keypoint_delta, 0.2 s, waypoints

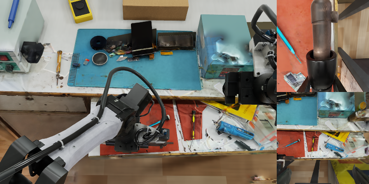R 251 522 271, 0 89 46, 100 -1 1, 92. L -5 780 221, 19 98 -2, -6 -1 -100, 33. Camera 837, 1 89 45, 100 -1 0

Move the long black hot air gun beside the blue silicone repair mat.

R500500500 L505492521503499534499499468
